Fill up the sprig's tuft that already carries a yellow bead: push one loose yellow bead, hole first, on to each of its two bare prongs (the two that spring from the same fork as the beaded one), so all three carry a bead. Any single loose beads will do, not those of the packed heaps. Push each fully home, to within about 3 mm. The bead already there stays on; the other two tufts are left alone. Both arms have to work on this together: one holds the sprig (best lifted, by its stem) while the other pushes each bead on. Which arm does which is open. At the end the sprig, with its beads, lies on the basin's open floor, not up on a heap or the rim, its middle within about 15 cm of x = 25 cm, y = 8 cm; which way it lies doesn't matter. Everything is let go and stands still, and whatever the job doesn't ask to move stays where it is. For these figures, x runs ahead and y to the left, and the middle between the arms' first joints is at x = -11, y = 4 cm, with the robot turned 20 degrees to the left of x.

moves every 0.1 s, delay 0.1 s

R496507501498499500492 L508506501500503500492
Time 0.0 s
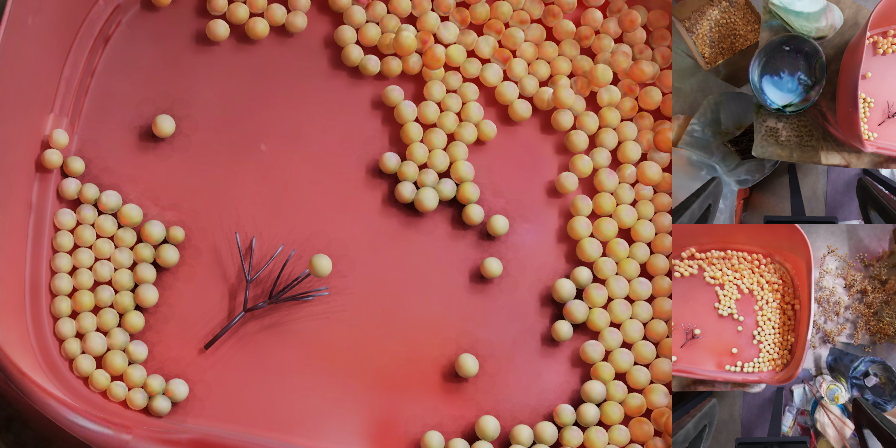C572 R550627287502589546600500496094 L412626290501588547600499500094

R491513501497497499492 L516513502500505500492
R485522502494495499487 L527520504500509500487
R482527503493495499491 L533520505503511500491
R485523503495497498500 L529514506505509501496
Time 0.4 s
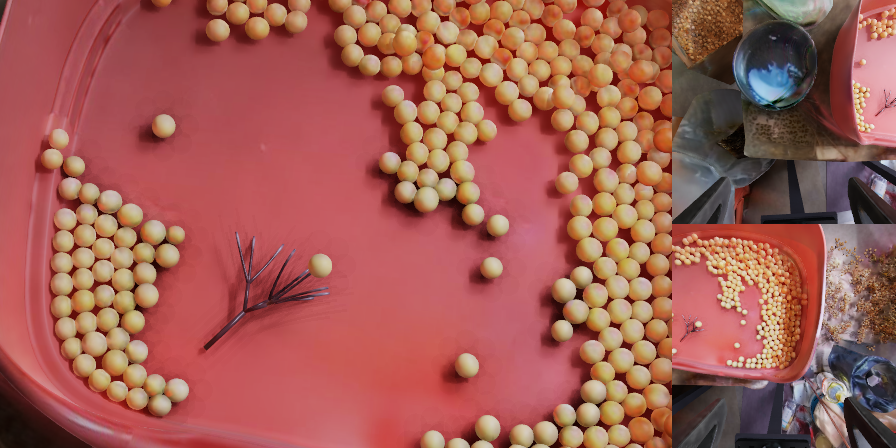C572 R548630287500591542600501500083 L416631290504590543600498494082

R485524504495498498492 L529513507506508500491
R485525504494498498492 L529514509507508500491
R484527504494497498495 L532518509506509500500
R490521504495499498500 L521510508506506501500
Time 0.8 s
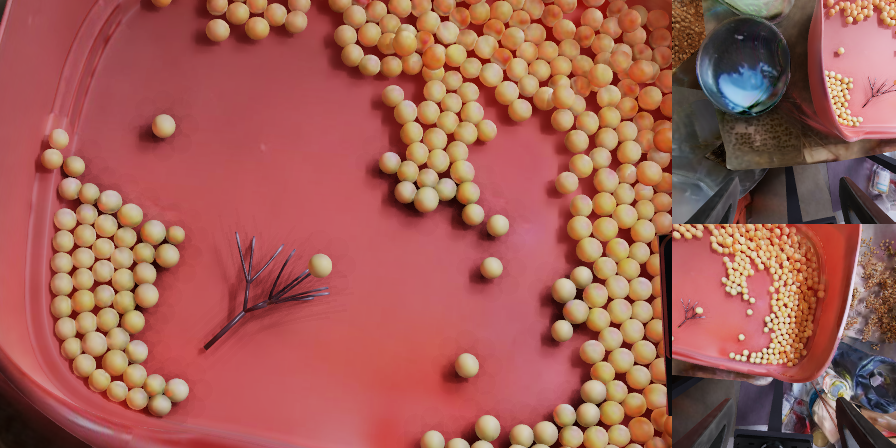C572 R541639287498594535600499508071 L429640291511591541598497479070

R489522504495499498491 L522509510506506500492
R488523505494499498492 L524511510507506500492
R483529504493498498500 L532518509505509500500
R489523503494499499500 L523511507505506500500
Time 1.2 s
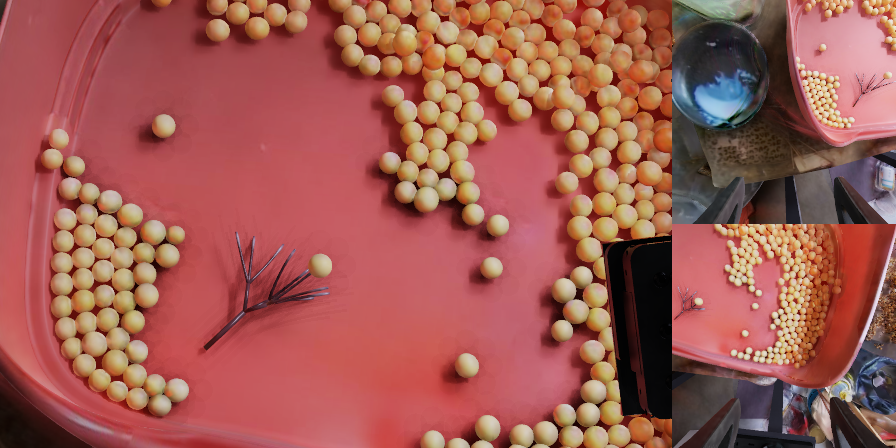C572 R536646288498595530599499513063 L437647292515590540595498469063

R489523502494499498491 L523510510506506500491
R488523503494499498491 L526514512505507500491
R483529502492497498495 L533522510504509500495
R488524501494498498500 L524517510503506500500
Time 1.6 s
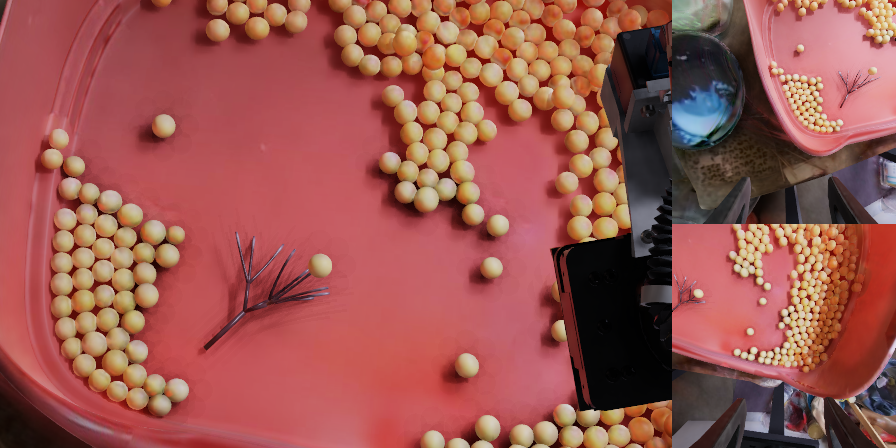C572 R531653289497597524598498517055 L446652293520589540591498459054

R488524501494499498491 L524518511503506499492
R487524501494498498491 L527518512504507499492
R483530501492497497500 L535524511503510499495
R488525500493498498500 L527518509503507500500
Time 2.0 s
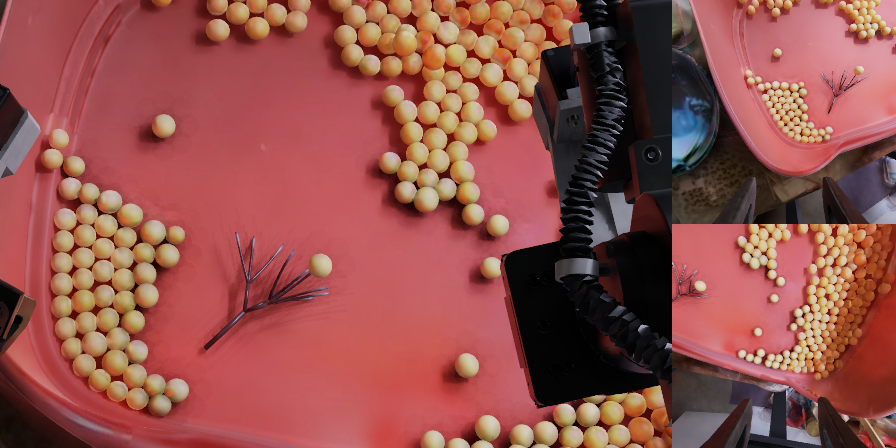C572 R526660290497598518597499523046 L455659294523589538587498451047

R489525500493499498492 L526518510503507499491
R489525500493499498492 L529519511504508499492
R485531499492497497495 L535525510503511499500
R488526497493498497500 L527520508502508499500
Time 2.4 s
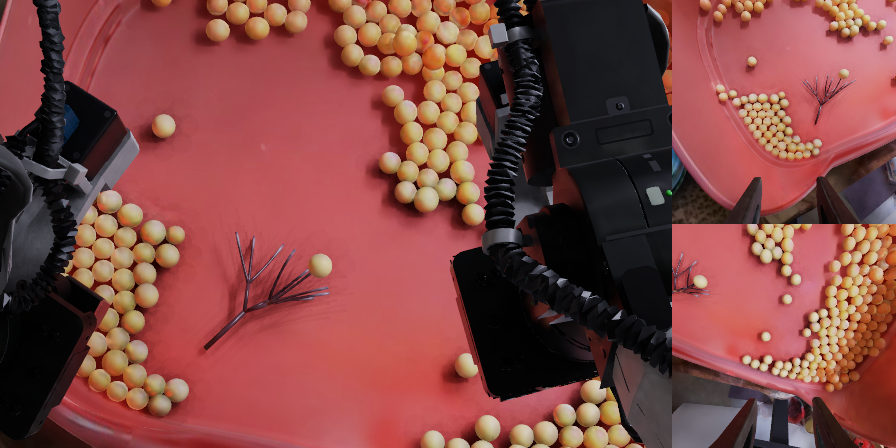C572 R522667291498599512596499527039 L463666296527589536582498443038

R491526497493499497500 L525521508503509499500
R492527498494499497500 L527523509504510499500
R491532498493498497500 L531529508503512499500
R493528496493499497500 L526524506502510499500
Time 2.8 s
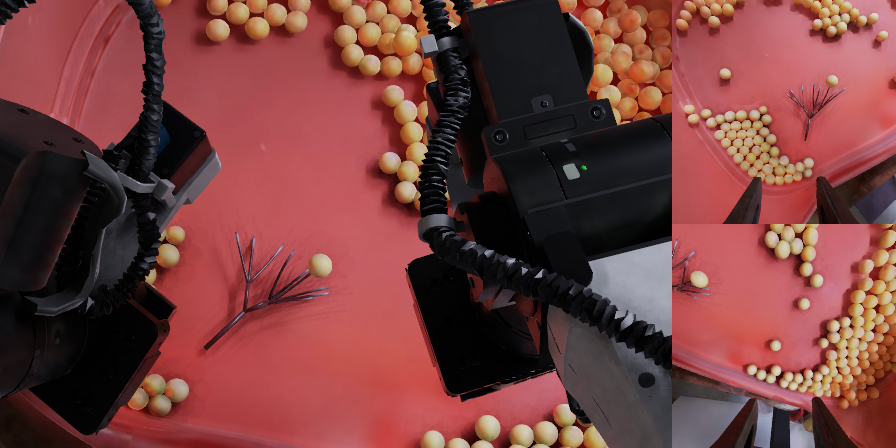C572 R518675292498600507595499531038 L471674297529589534578499437038

R496524496495499498500 L520520505503509498500
R498520496496500498500 L517516505503508497500
R498520495496500498500 L517518503502508497500
R498519494495499498500 L516518502501507498500
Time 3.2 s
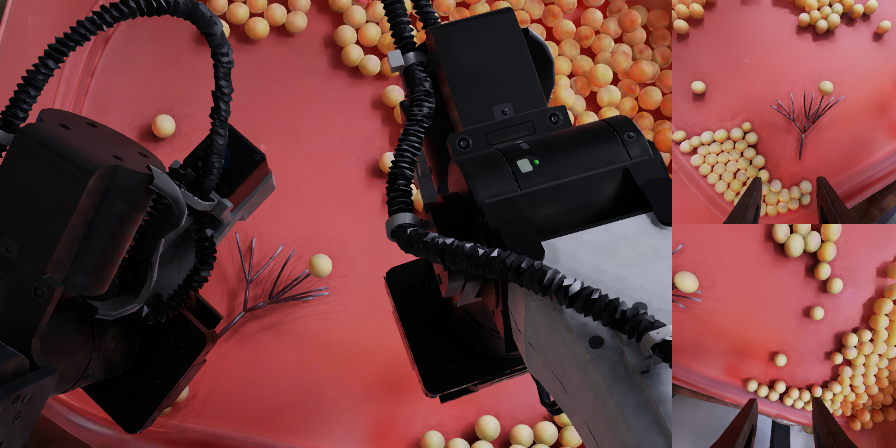C572 R516681293499600504595500533038 L475681299530589533573500432038

R498517493495500498500 L515515500501507498500
R499513493495500498500 L512510500501506497500
R499512493496500498500 L510509499501505497500
R500512492495500498500 L509510499500505498500
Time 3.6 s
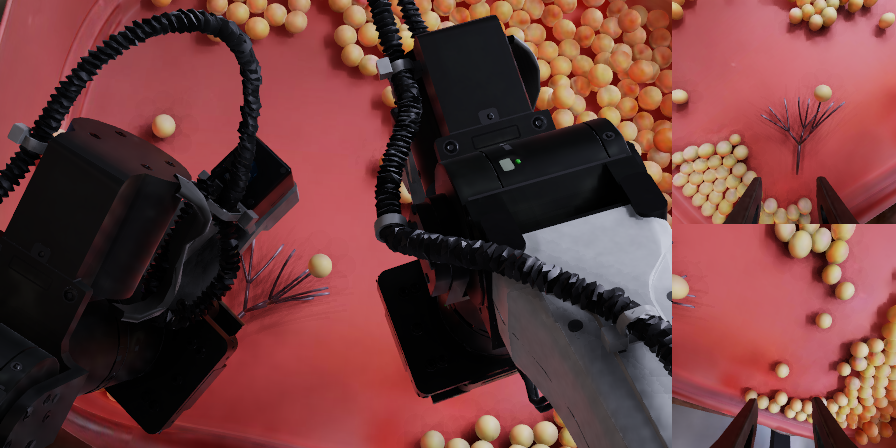C572 R515685293499600503594500533038 L477685299532589533571501430038

R500513491495500498500 L508512499500505498500
R500514491495500498500 L508513498500505498500
R501513491495500498500 L507511497500505498500
R500510491495500498500 L507507498500504498500
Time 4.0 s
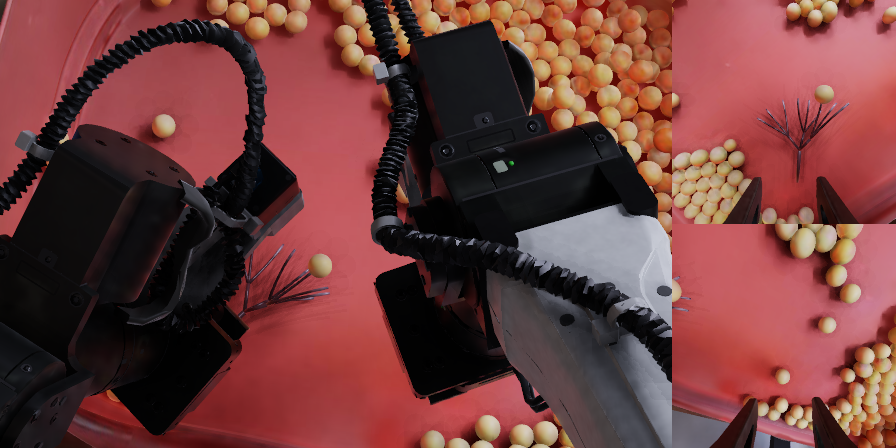C572 R515687293499600503594500533038 L478688300532589533570501429038

R500508492496500498500 L507504499500504498500
R501507491496500498500 L507504498499504498500
R501507491496500498500 L507504497499504498500
R501506490495500498500 L506504497499503498500
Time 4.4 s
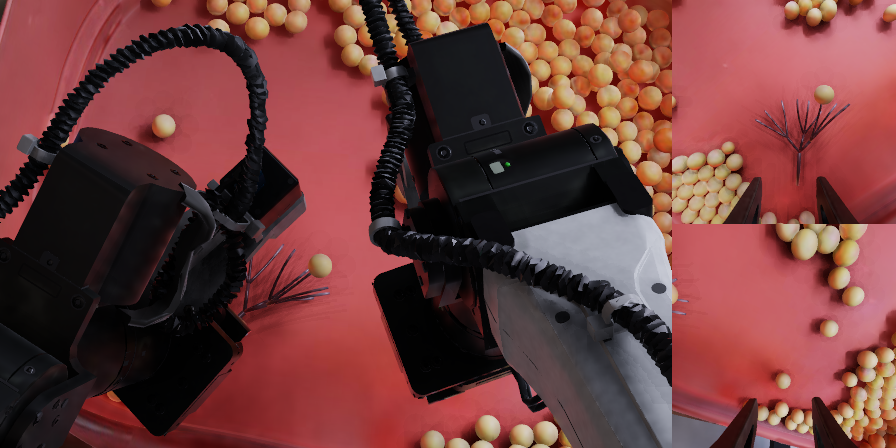C572 R515688293499600503594500534038 L478689300533589533570501428038

R501505492496500498500 L505502498499503499500
R502504493497500499500 L504502498
R503502494497501499500 L502501499
R502500495
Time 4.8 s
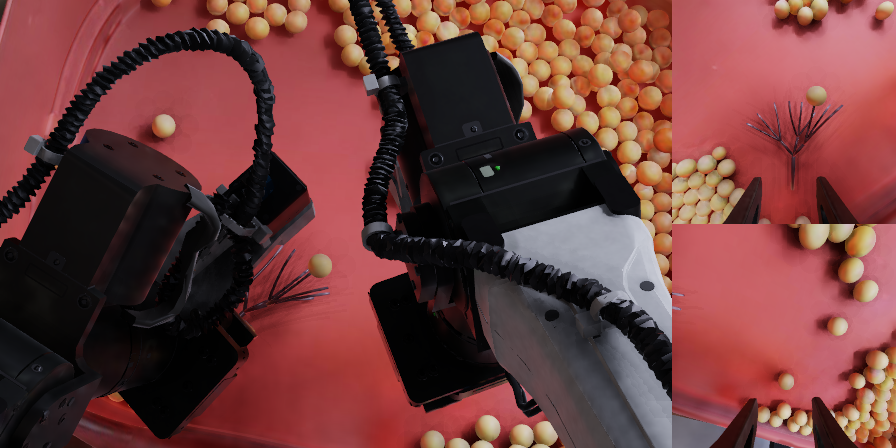C572 R515689292500600501594500534038 L479690299535589531568499426038

R502499497
R502499498
hold
hold
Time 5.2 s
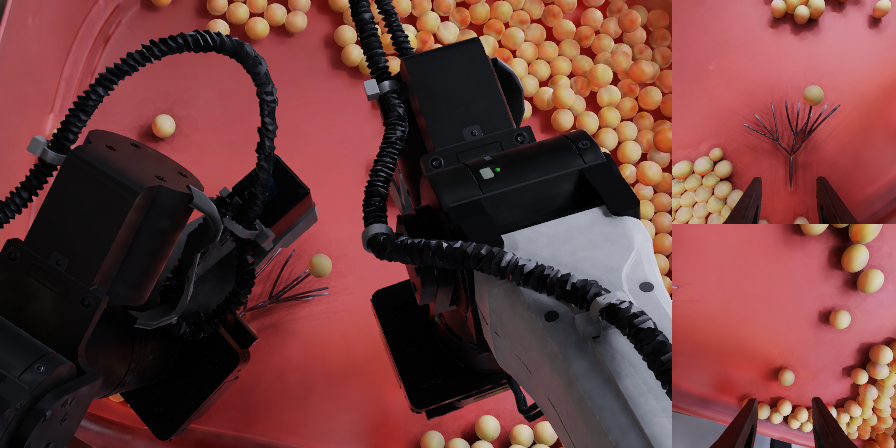C572 R515689291501600499594500534038 L480690299535589531567499426038

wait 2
R500499502
R500499502
R500499502
R500499502
R499499502
R499499502
R499499502
R500499502
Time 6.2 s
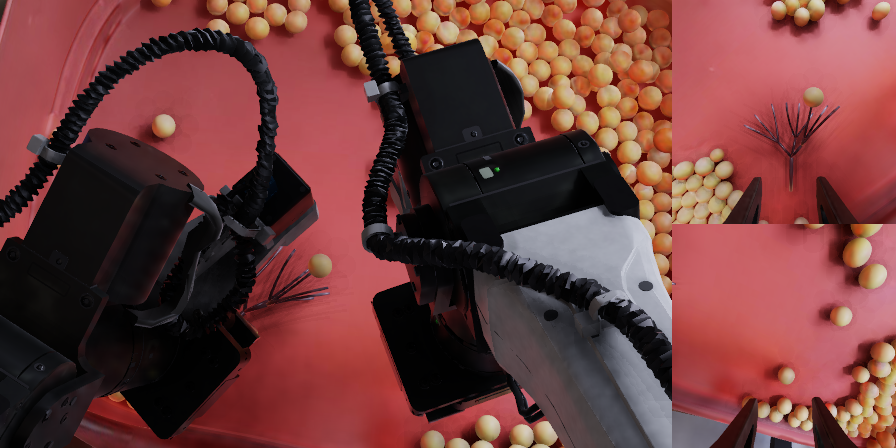C572 R515690291501600498594500534038 L480690299535588531567499426038

R500499502
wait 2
R500502502501500500489 L501503499500499500474
R500505503501500501489 L502506498500499499474
R500509503501500501495 L502510498500499499487
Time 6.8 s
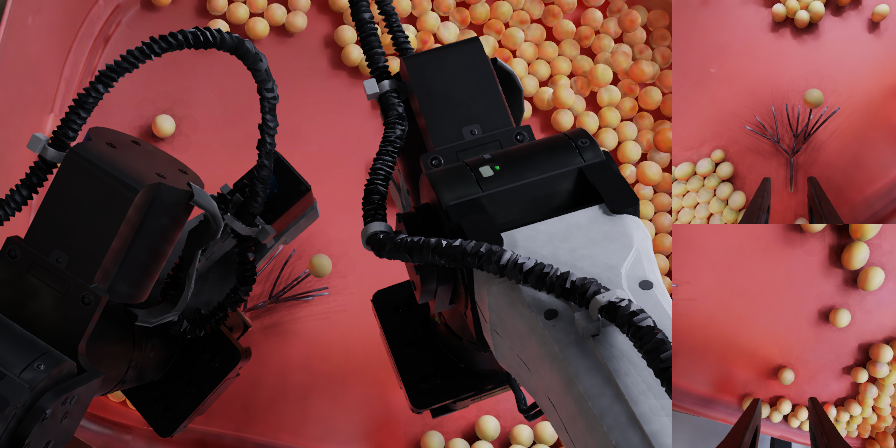C572 R515689291501600499594500534033 L480689299535588531567499426026

R499512503 L503514498
R499514503 L503517498
R500512501 L501515497
R500513499 L500515496
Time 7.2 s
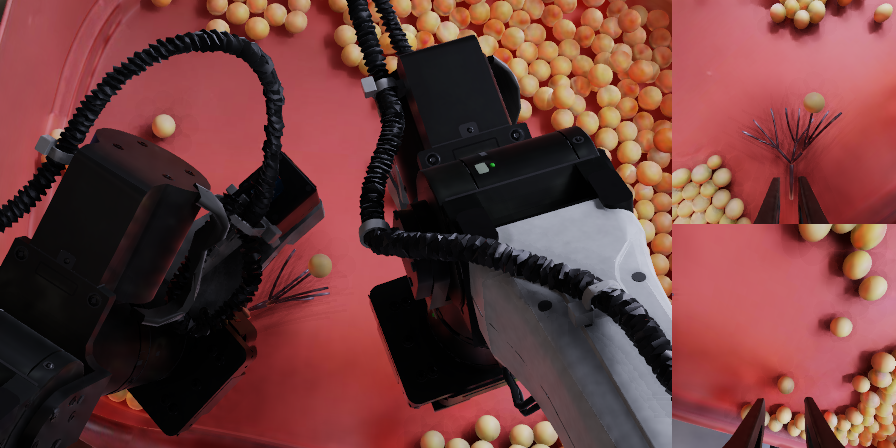C572 R515691292501600499594500534028 L481691300535588531567499426013

R501514498 L500514497
R501515498 L500517497
R501515498 L500517496
R501512499 L500514496
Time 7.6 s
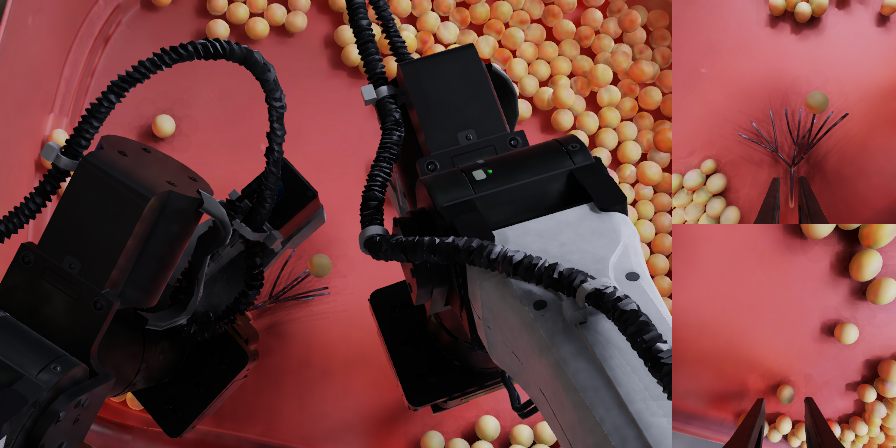C572 R515693292501600499594500534028 L481693300536588531567499426013

R500509499 L500510496
R501507498 L500508497
R501507497 L499508496
R501507497 L499509495
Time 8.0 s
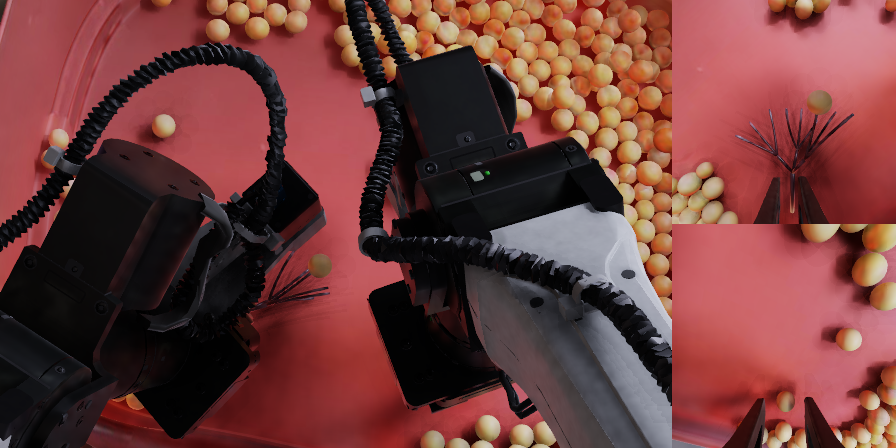C572 R515694292500600500594500534028 L481694300536588531567499426013

R501507497 L499509495
R501505498 L500507496
R500503500 L501503499
hold
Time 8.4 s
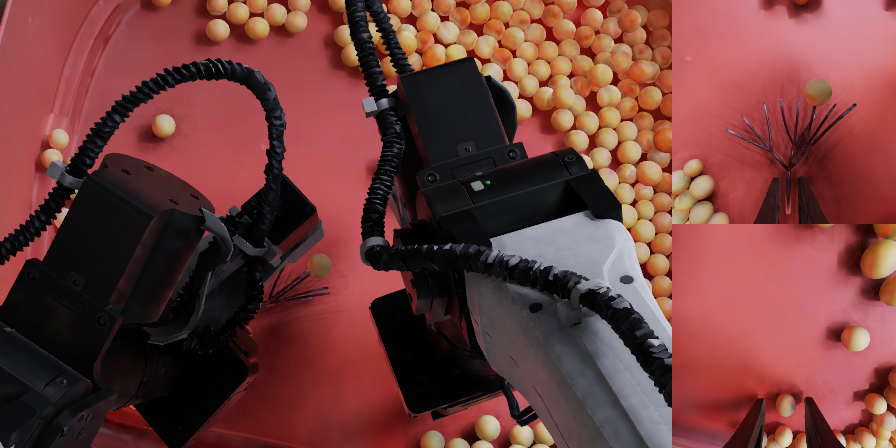C572 R515696292501600499594500534028 L481696299536588531567499426013

hold
hold
hold
hold
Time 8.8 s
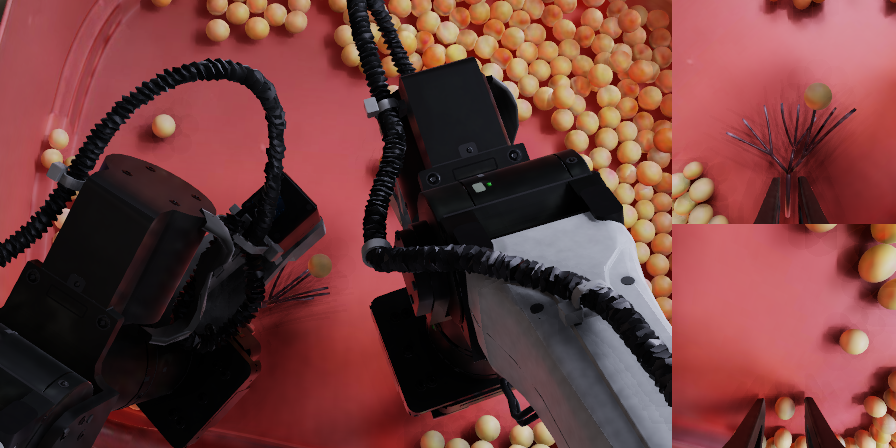C572 R515696292500600500594500534028 L481696299536588531568499426013

hold
R500500499500500500472 L499501500499500501487
R500500499500500500472 L499501500499500501487
R500500499500500500490
R500500499500500500491
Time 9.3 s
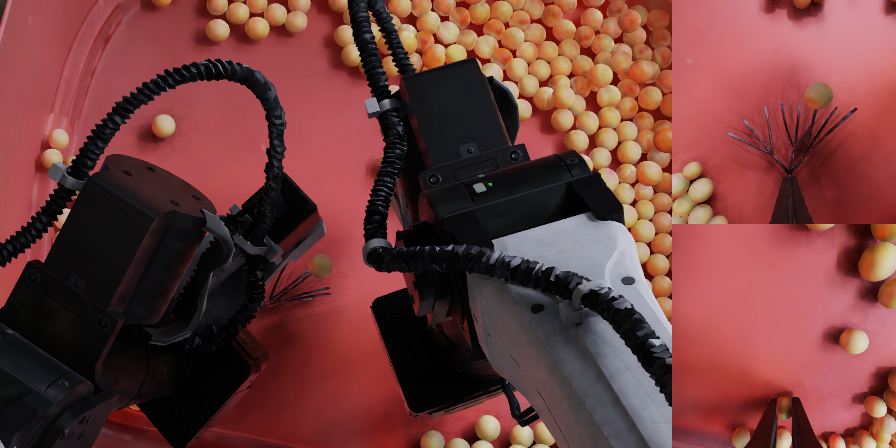C572 R515696292500600500594500533010 L481696299536588531568499426000

R500500499500500500491
hold
hold
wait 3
R500497499500500500509 L498498499
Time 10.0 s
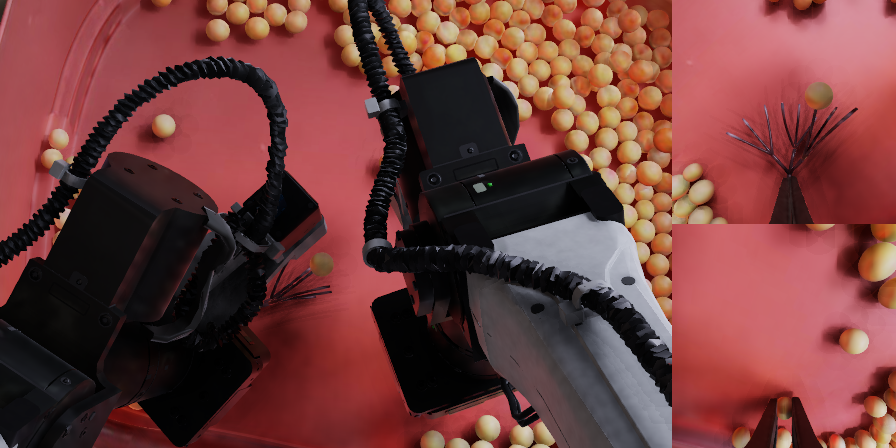C572 R515696292500600500594500533010 L481696299536588531568499426000

R500494499 L498495499
R500485499501499503500 L499488499499500499500
R500477500501499505500 L499480499500501498500
R499469500502497510500 L501473499499502493500
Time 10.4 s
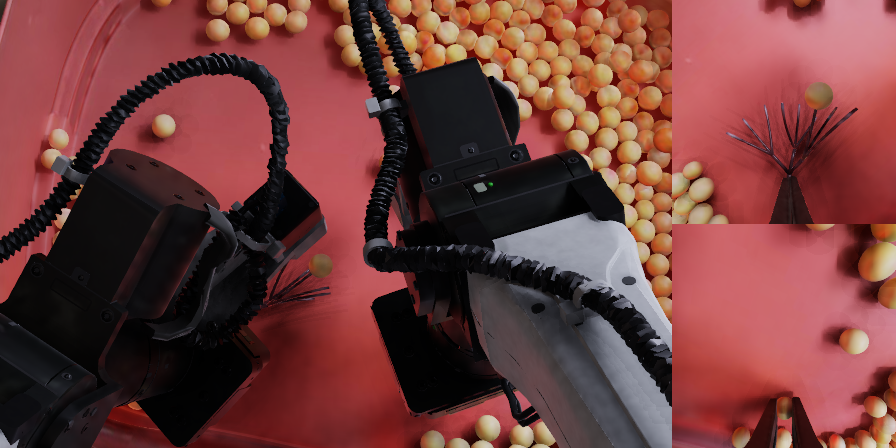C572 R515696292500600500594500533011 L481696299535589530568498426000

R497462502504496513500 L505466499500504489500
R493457506506494518500 L508461501500506483500
R490454509507492521500 L512457504501508480500
R488455510508491524500 L515459505502509477500
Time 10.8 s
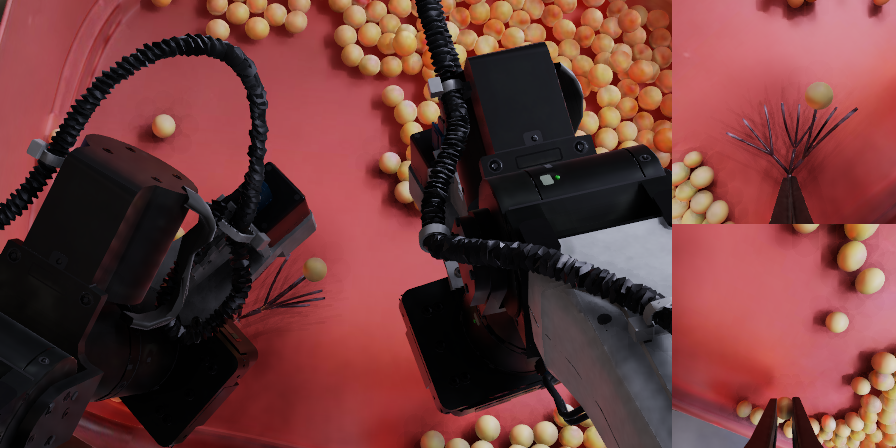C572 R517690292489599500593510534011 L480693298540588525567490426000

R486455509508490525500 L517460503502510476500
R484455509508490526500 L518461502502511475500
R483454510509489526500 L519460503503511474500
R483453510510489527500 L520460505504511473500
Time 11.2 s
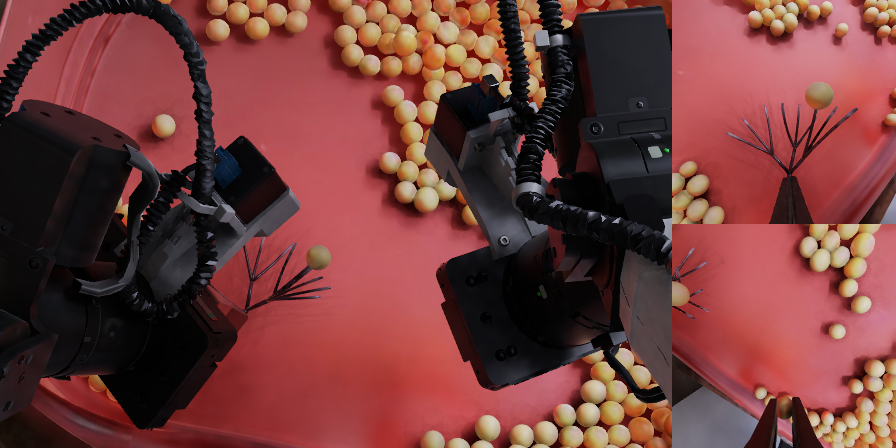C572 R516682294468595503587529539011 L482689298555581517560475424000

R483453509510489527500 L521460506505511472500
R483453508510489527500 L520462507506510474500
R482454508509490527500 L519466506506510476500
R482458507508490527500 L516472505506509481500
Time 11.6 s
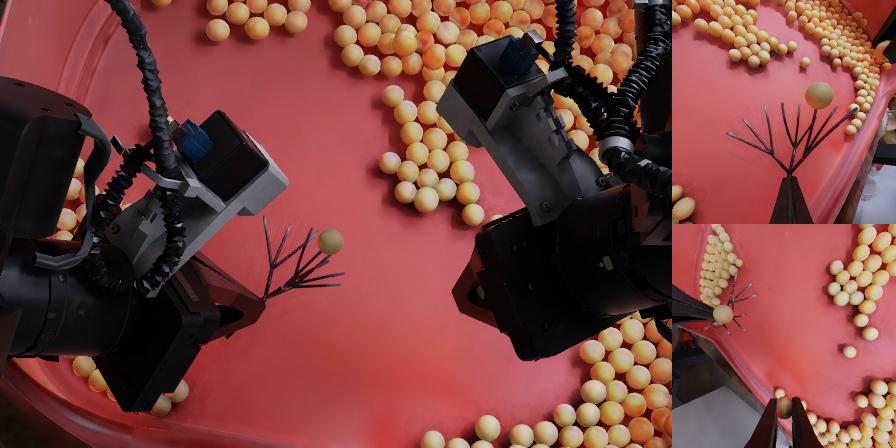C572 R514675297449586506578543546011 L485684298569571513552464422000

R482463506507490526500 L512477504505507484500
R483471505505492522500 L509479505506506487500
R483475504505493519500 L507481505506504489500
R483477504505494517500 L506483505506504491500
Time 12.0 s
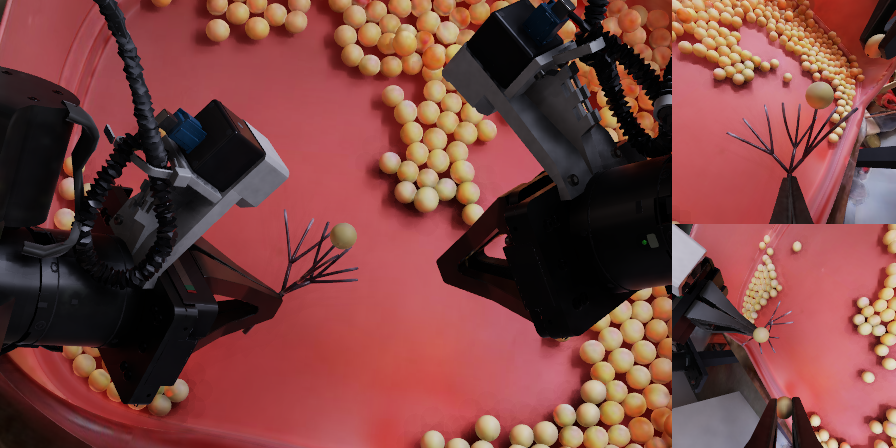C572 R511667299431572506563556554011 L488681298578562509543458421000

R484478505505495516500 L505485505506503493500
R488481505504496513500 L505486505506503493500
R488483505503497511500 L504487504506502495500
R488485505503497509500 L503490503504502496500
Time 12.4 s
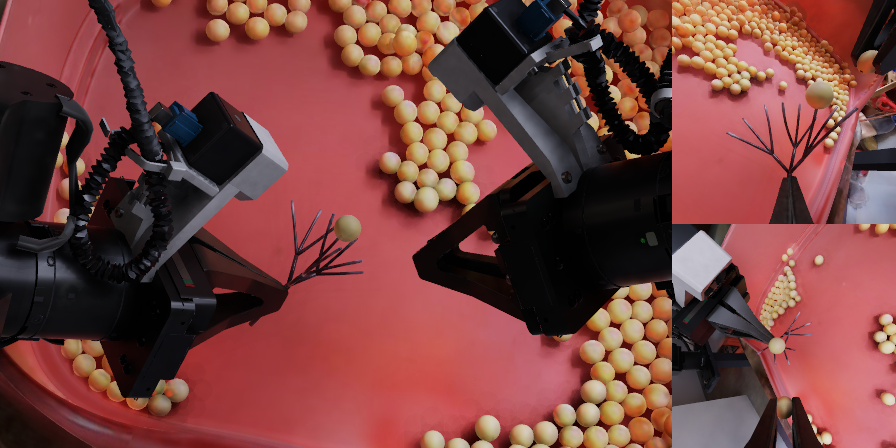C572 R508666299424565505555561558011 L488679299580559509541457419000

R487487505503498509500 L501494501503501498500
R488488505503498508500 L500496500
R490488505503498507500 L499497500
R492490505503498506500 L499498499
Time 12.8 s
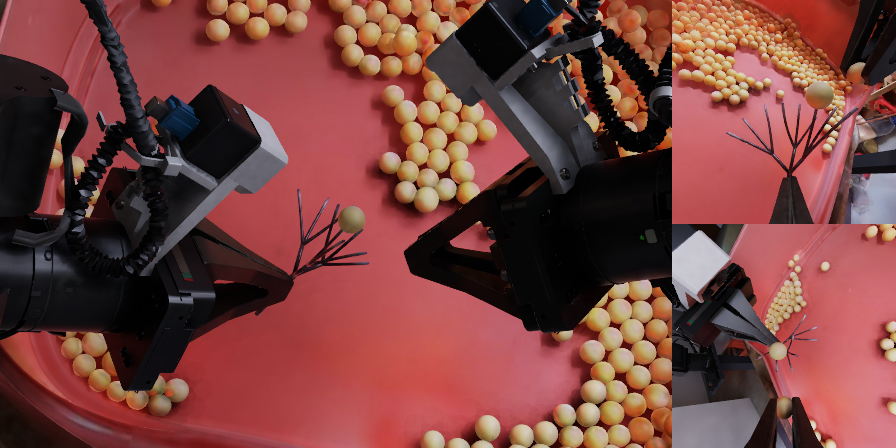C572 R507665300421561505552563558011 L489677300582556510538459417000

R492491504502498505500 L499499499
R493490504503498505500
R493490504503498505500 L499498499
R494490504503498504500
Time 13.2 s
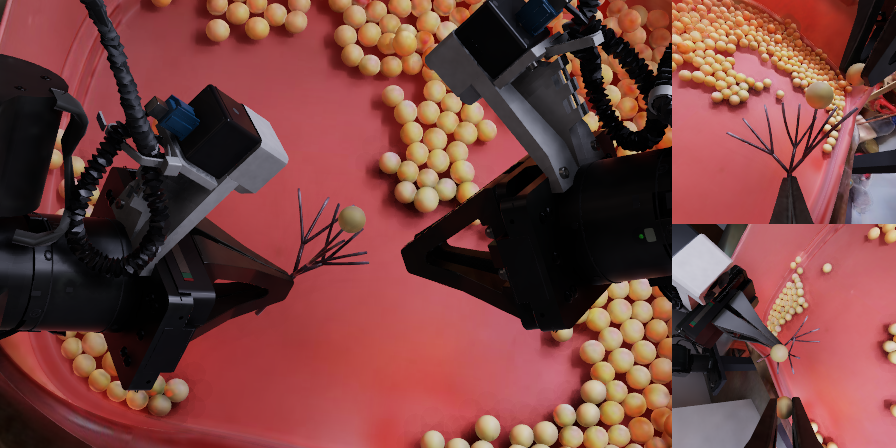C572 R507665300420560504551564558011 L489677300582556510538459417000

R495492504503499502500
R496494502
R497497500 L499502499
R499498500 L499503499
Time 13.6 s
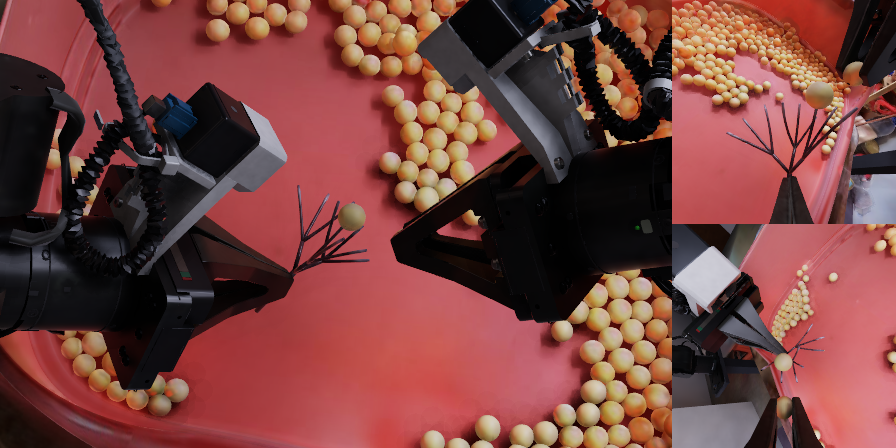C572 R505663301418557504548564560011 L489676300583555511538460417000

R501498501 L499503499
R501498501 L499503499
L499503499
L499502499
L499502499
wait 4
R500500498500500500490
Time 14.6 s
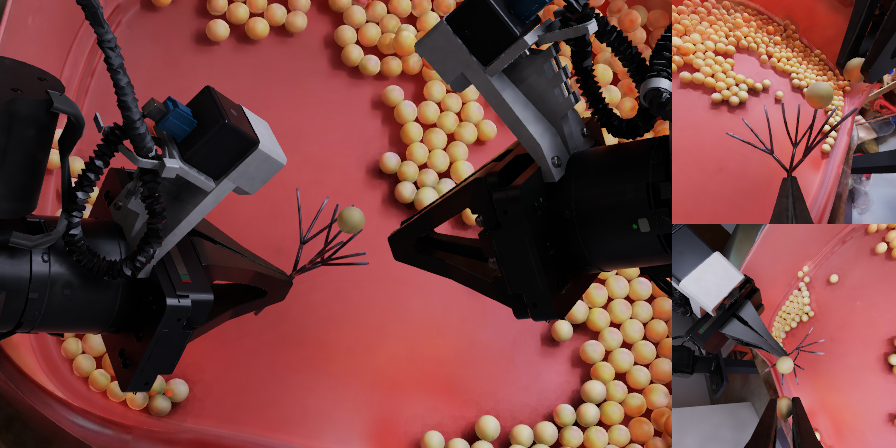C572 R505663301418557505548564560011 L489676299582556510538459417000

R499501497
R498502497500500500490
R497503497500500500490
R495504496499500500490
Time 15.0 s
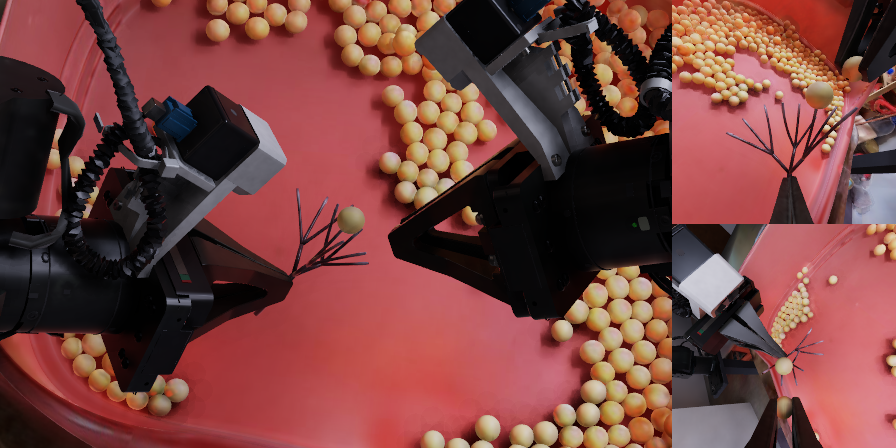C572 R505663301418557505548563561011 L489676299582556510538459417000

R494505495
R494506495
R495507494
R497506494
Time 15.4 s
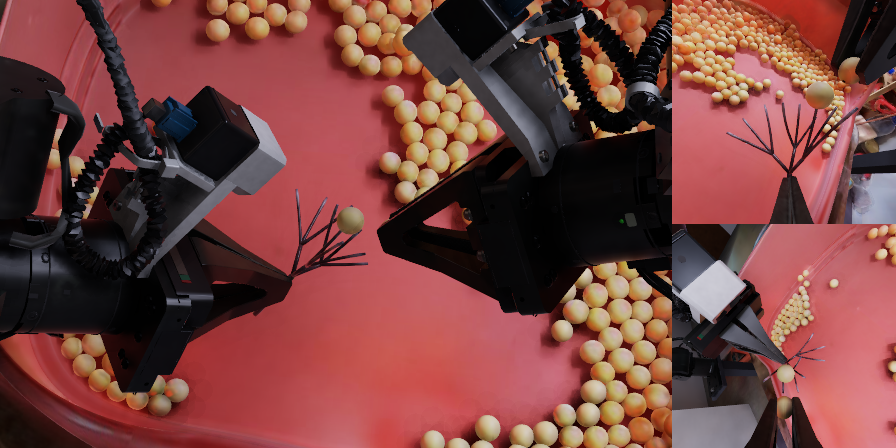C572 R503663302418557506548563561011 L489677299582556510538459417000

R498506494
R498505494
R499505493
R498505493
